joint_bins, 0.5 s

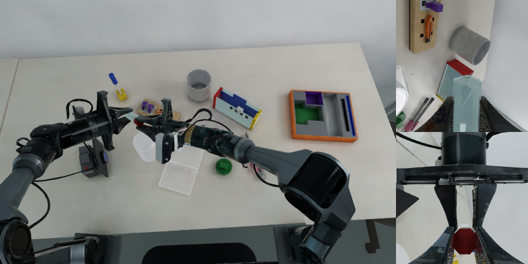R joints 45 112 -62 -38 -41 -23, 312 137 221, 35 93 -14, 64 -12 76, 20. L joints 12 88 -44 -79 45 -3, 353 184 197, 55 -64 -54, 63 -11 77, 22. Camera 10 -5 860, 39 -1 -92, -5 -100 -1

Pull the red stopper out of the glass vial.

128 117 140 130 128 125 0 128 128 128 128 129 129 0
